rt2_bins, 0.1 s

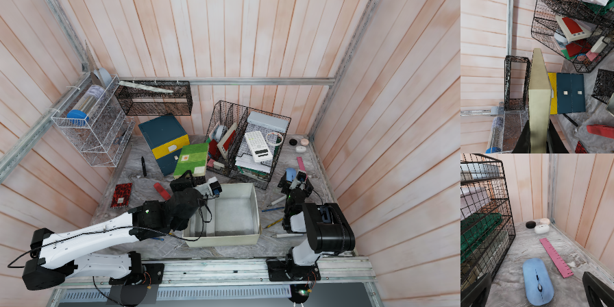R 357 -371 122, 93 -35 -10, -35 -93 -5, 97. L 247 80 325, 97 -2 -23, -23 -13 -96, 16. Camera -120 -55 886, 63 -1 -77, -2 -100 0

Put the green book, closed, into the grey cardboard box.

0 128 128 128 128 128 128 0 110 118 126 123 139 120 255
